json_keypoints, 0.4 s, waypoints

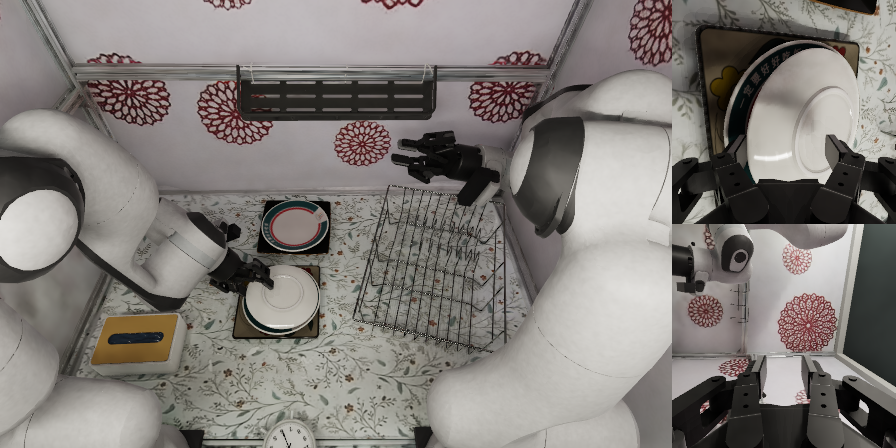R 486 -196 392, 0 98 22, -8 -22 97, 32. L 359 135 74, 0 -49 -87, 0 -87 49, 68. Camera -130 -54 903, 64 0 -77, -1 -100 0
{"right": {"points": [486.1, -313.1, 366.0, 488.4, -190.3, 366.6, 484.5, -201.5, 417.3]}, "left": {"points": [359.5, 194.0, 178.2, 359.6, 96.9, 95.2, 359.2, 173.4, 52.1]}}

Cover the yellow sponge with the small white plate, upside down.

{"right": {"points": [486.0, -313.1, 365.8, 488.4, -190.3, 366.6, 484.5, -201.6, 417.2]}, "left": {"points": [360.1, 198.7, 174.7, 360.1, 101.9, 91.3, 359.9, 178.7, 48.5]}}
